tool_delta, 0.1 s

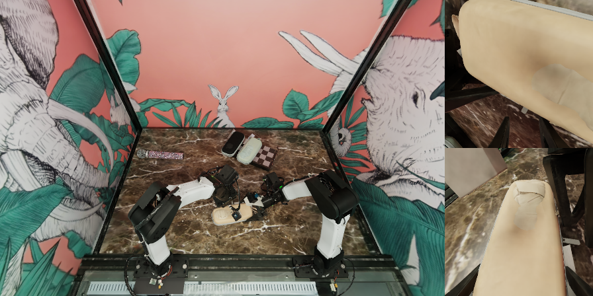R 114 877 343, -85 44 -27, -30 1 95, 79. L 51 853 388, 36 92 15, -82 39 -43, 32. Camera 894, 1 78 63, 100 -2 0

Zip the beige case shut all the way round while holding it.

R496498500500498501459 L502501510500501500500
